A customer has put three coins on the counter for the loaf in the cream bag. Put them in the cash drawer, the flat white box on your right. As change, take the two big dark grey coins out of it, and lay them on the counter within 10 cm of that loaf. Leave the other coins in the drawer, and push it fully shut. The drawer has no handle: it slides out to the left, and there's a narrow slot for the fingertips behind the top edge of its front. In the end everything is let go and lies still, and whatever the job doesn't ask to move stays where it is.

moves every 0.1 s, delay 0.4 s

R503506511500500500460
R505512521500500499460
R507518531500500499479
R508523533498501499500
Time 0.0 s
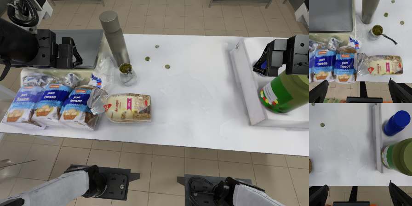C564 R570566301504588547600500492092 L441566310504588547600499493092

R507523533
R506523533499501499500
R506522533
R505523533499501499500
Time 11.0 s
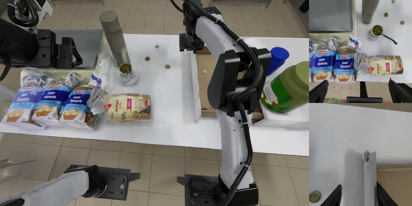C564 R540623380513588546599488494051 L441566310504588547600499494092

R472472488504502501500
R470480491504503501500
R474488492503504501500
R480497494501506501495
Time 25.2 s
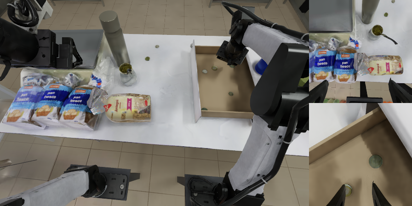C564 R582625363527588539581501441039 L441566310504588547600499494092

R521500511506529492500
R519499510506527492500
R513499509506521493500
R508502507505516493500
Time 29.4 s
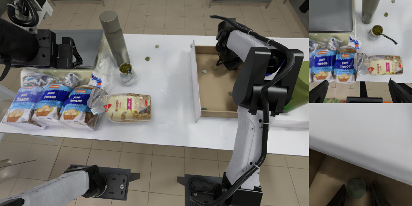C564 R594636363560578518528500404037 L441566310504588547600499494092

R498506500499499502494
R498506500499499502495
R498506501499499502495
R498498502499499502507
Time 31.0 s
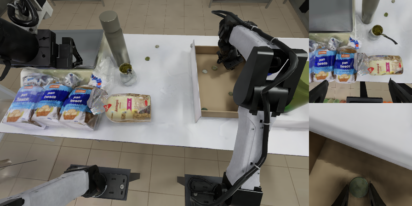C564 R590634362550585516531500405029 L441566310504588547600499494092

R506495501501501496500
R503498500
hold
hold
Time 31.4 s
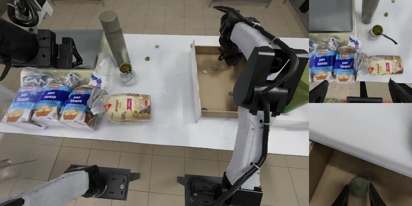C564 R592630364555582518530501405029 L441566310504588547600499494092

hold
hold
R489495495500493500500
R479489490500486500500
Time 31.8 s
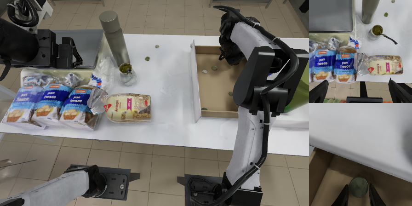C564 R593629364557580518529501404029 L441566310504588547600499494092

R468482479498480500500
R459465481501475500500
R456458482502473500500
R456462481501472501500
R457470478500472501500
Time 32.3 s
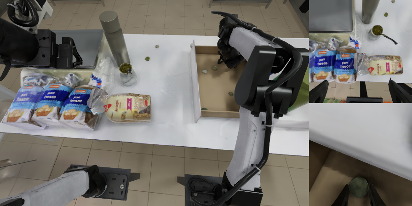C564 R591632362557580520534500406029 L441566310504588547600499494092

R457476477499472501500
R456477477499471501500
R455476478500471501500
R454477477500471501500
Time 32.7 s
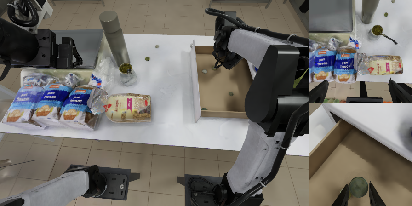C564 R580622357551578536556502417029 L441566310504588547600499494092

R454478477500471502500
R453480477500471502500
R453482477501470502500
R452485476501470502500
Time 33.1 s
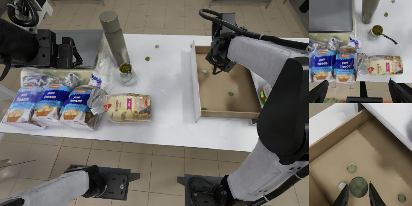C564 R569616351541578548575501434029 L441566310504588547600499494092

R452488475501470502500
R451492475501470502500
R451495474501470502500
R451499473500470502500
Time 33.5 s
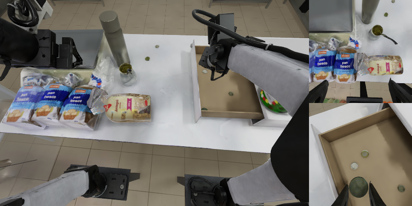C564 R557610345527577557590501456029 L441566310504588547600499494092

R452501472500470503500
R453505472500470503500
R453508472501470503500
R454513471501470503500
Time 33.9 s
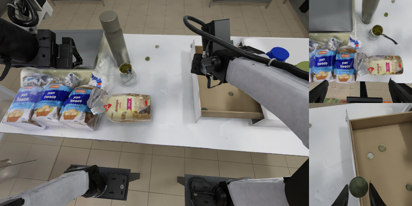C564 R544609339511577563598501482029 L441566310504588547600499494092

R454516469500470503500
R456518468500470503500
R457519469500470504500
R459520469500471504500
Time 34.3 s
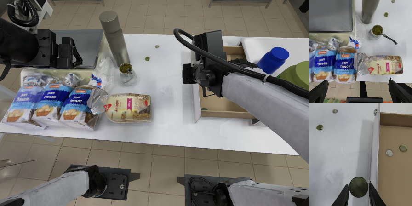C564 R532611334495576565600500508029 L441566310504588547600499494092

R459522468500472504500
R461527468499473503500
R465532469498475503500
R474528474496481502500
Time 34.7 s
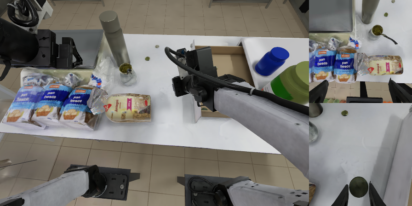C564 R521618328478575562594501533029 L441566310504588547600499494092

R480530476495484502500
R483527480496487502500
R485528480496488502500
R487527478495489502500
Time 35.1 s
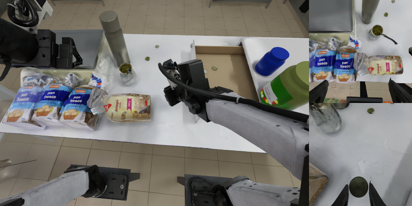C564 R511624323463573558585500553029 L441566310504588547600499494092

R489518481496491502500
R491516482496493502500
R491515484496494502500
R493517484495495502500
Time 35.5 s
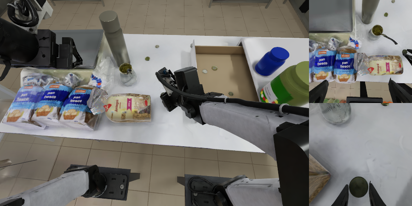C564 R508631321459573554580500560029 L441566310504588547600499494092

R493518484495495502500
R493517484496495503500
R493515483496495503500
R494514483495495502500
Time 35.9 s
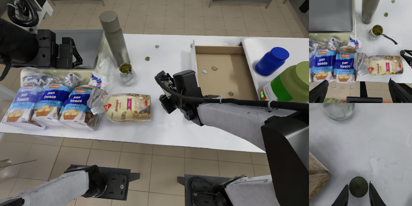C564 R507634320458573553578500562029 L441566310504588547600499494092

R494512484496495502500
R493510485496495502514
R493509484496495502510
R494508484496495502500
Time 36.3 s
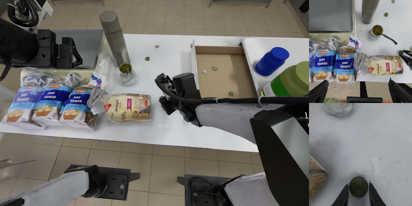C564 R507637320457573553578500563029 L441566310504588547600499494092

R494508484496495502500
R494508484496495502500
R494508485496495502500
R494505488497496502500
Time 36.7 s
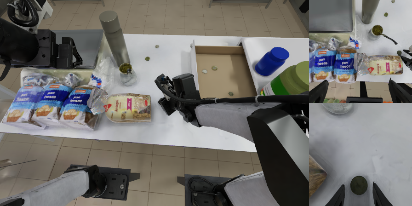C564 R506637320457573553578500563040 L441566310504588547600499494092

R496502493498497502500
R498501496
R499500498
hold
